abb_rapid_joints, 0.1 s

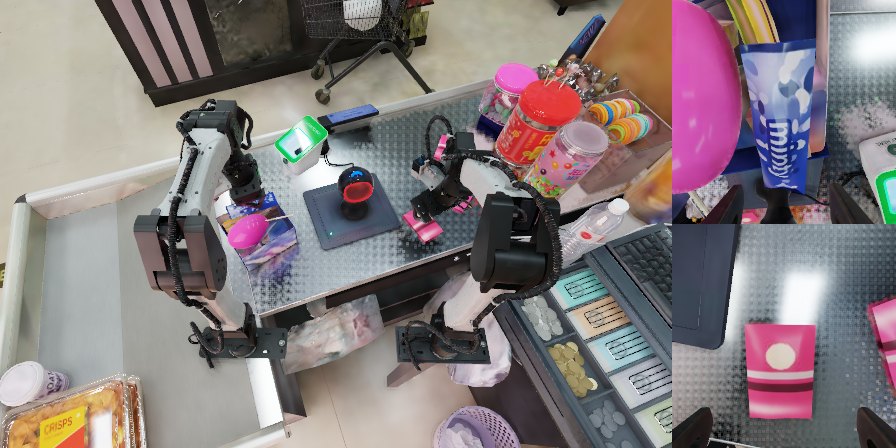R joints -4 95 64 -48 -8 -35, 329 -227 75, 19 13 -97, 53 -85 -1, 89. L joints 1 92 86 -78 8 -109, 306 211 161, 10 -13 -99, 94 33 5, 53. Camera -162 14 845, 50 1 -87, 1 -100 0
T_ROB_R: MoveAbsJ [-3.6,94.9,63.9,-48.4,-8.4,-35.0], vmax, fine, tool0;
T_ROB_R: g_MoveTo 88.6;
T_ROB_L: MoveAbsJ [0.6,92.2,85.9,-77.7,7.5,-108.6], vmax, fine, tool0;
T_ROB_L: g_MoveTo 52.7;

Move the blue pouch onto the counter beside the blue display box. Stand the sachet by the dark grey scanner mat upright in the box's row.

T_ROB_R: MoveAbsJ [-2.5,98.2,58.2,-38.7,-8.2,-33.8], vmax, fine, tool0;
T_ROB_R: g_MoveTo 87.7;
T_ROB_L: MoveAbsJ [-0.2,98.4,90.7,-81.6,7.2,-110.0], vmax, fine, tool0;
T_ROB_L: g_MoveTo 52.0;
